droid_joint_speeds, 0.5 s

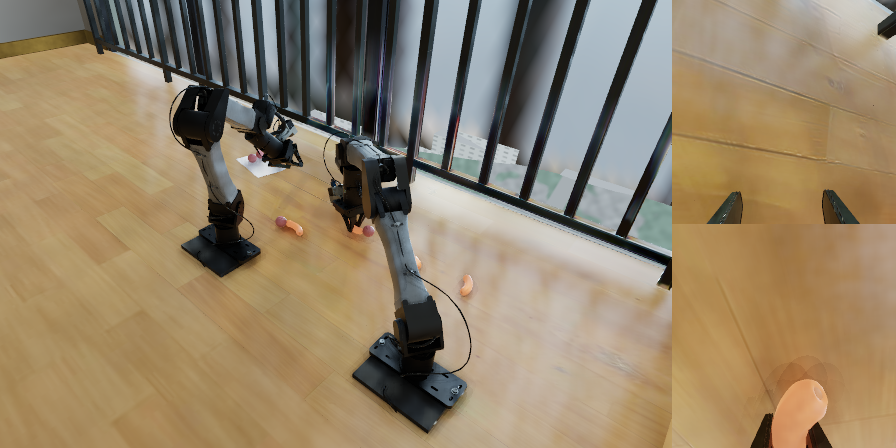R joints 56 148 135 -81 0 -20, 273 88 30, -2 -5 -100, 97 -25 -1, 20. L joints 25 75 41 -22 27 -1, 318 374 110, 65 -19 -73, 17 -91 39, 50. Camera -545 -564 788, 61 54 -58, 67 -75 1

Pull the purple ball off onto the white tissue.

[-0.18, -0.05, 0.14, -0.11, -0.49, 0.12, 1.00, -0.40, -0.46, -0.39, 0.25, -0.13, -0.53, 0.45]
